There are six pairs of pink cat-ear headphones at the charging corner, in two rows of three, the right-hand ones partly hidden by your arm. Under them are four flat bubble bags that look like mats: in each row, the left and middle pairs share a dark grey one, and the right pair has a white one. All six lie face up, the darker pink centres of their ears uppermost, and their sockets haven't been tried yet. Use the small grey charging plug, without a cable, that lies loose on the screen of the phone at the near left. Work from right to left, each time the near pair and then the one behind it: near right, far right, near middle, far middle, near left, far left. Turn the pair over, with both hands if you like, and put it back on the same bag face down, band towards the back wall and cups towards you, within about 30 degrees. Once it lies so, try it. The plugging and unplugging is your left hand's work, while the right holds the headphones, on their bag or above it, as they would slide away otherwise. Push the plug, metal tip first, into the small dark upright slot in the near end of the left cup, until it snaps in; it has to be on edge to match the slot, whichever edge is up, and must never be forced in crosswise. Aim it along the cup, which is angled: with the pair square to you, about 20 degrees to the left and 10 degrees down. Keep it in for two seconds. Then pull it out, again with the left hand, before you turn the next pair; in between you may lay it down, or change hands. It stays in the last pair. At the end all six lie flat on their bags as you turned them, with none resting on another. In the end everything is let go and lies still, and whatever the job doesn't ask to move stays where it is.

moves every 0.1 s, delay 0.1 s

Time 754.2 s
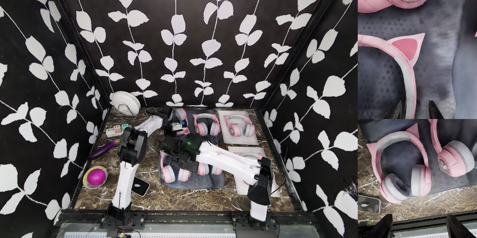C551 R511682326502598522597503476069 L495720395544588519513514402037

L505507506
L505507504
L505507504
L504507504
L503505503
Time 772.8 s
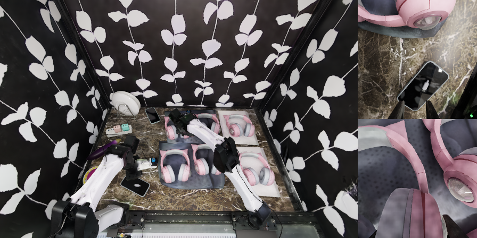C551 R519711395520587546597490476057 L451701321516599505520502402030

R499496500 L486517485497517512500
R499495500 L487518483496517511500
R499495500 L487515484495514510500
R499496500 L487513485496512509500
R499496500 L488513485495512509500
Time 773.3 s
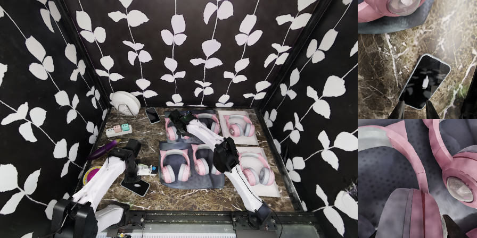C551 R519711395520587546597490476057 L449704319510599504505503400030

R499496500 L489513483495512509500
R499496500 L489513484495512509500
R499496500 L489512484495509508500
R499496500 L489509486495507507500
R499496500 L490507488495504506500
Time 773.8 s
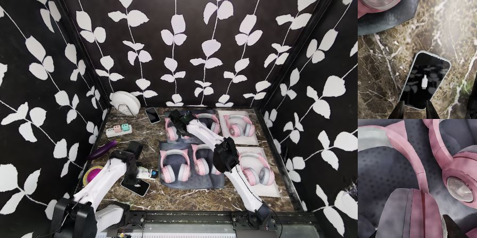C551 R519711395520587546597490476057 L448707318506600503494504400030

R499496500 L491506488495503506500
R499496500 L492506488495503506500
R499496500 L492506487495503505500
R499496500 L492506487495502505500
R498496501 L492505488495502505500
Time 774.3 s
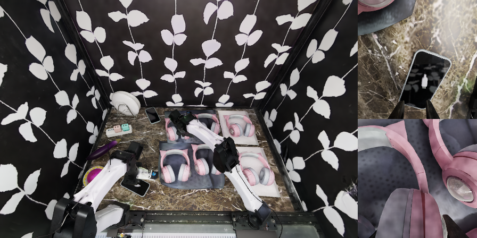C551 R519712394521587545597489476057 L447707318504600503492503400030

R498495501 L494503491496501504500
R498496501 L497501494497501502500
R499497501 L498501496
R498497501 L499501497
R499497501 L500501498
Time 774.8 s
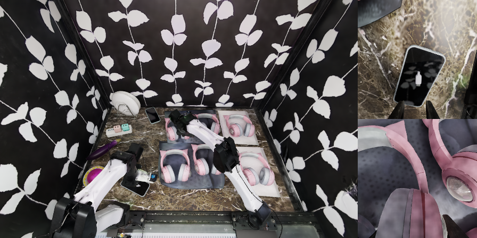C551 R519711394520587546597490476057 L445708316501600500490500400030

R499498501
R499498501
R499498500
R499498501
hold
hold
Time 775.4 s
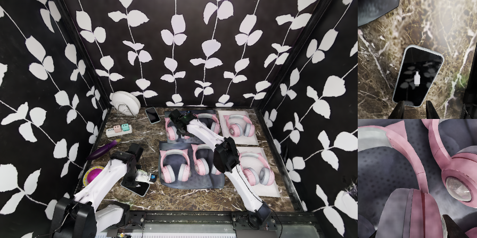C551 R519710395520587546597490476057 L445708315501600499490499401030

hold
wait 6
R500506499 L500509500
R500511499 L500518500
R500514499 L500524500
R501516498 L501523503502501499500
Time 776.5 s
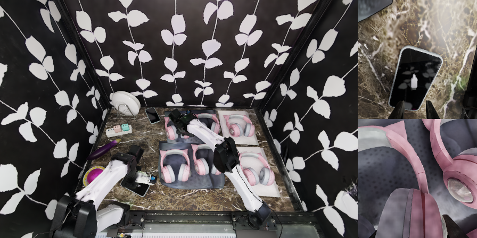C551 R518711395519586547597491476057 L445711314500600497490497401030

R501513498 L502516507503501499500
R501511499 L502513508504501499500
R501510498 L502511508504501499500
R501510498 L501510506503501499500
R502509497 L501507506503501499500
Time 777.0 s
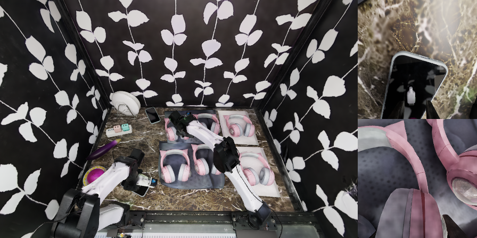C551 R518714395519586547597491476057 L445718313500600497489497401030

R502507497 L501504506
R502507497 L501502505
R502506497499500499514 L501501504
R502505497499500499514 L500500503
R502505497499500499513 L500500502
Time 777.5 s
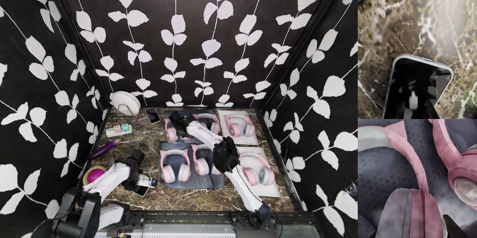C551 R518715395519586547597492476063 L445720314500600498489498401030

R502506497 L500500502
R503510495497500497500
R504512495497500497500
R504512495497500497500 L500503501
R504511496497501497500 L500506500
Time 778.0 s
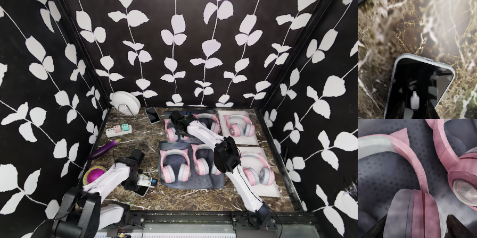C551 R518714395518586548597493476070 L445720315501600499489499401030

R502507498 L500507500
R501505499 L501507501
R501505500 L501504502
R501506500 L501502502
R501508500
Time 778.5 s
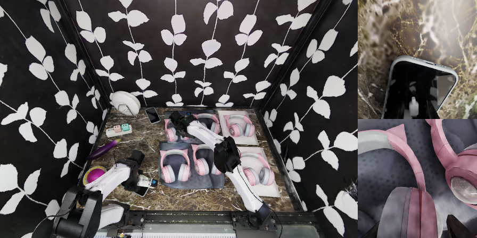C551 R519714395519586547597492476070 L445722314501600499489499401030

R501507500
R501504501
hold
hold
hold
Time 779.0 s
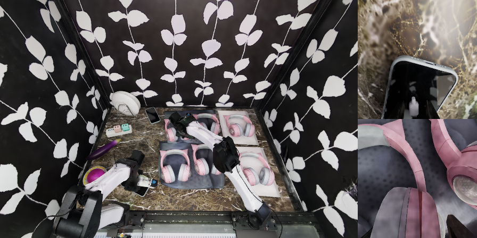C551 R519716395520586546597490476070 L445722314501600499489499401030

hold
hold
R500499500500500500460 L501501501500500500484
R500499500500500500460 L500502501500500500484
R500500499500500500460 L500502500499500500491
R500500500500499500460
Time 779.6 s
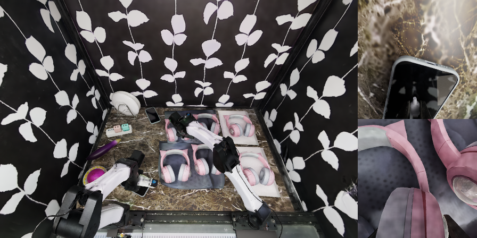C551 R519715395520586546596490476059 L445722315501600500488500401015

R500500500500499500460
hold
L500501500499500500495
L500501500499500500495
hold
hold
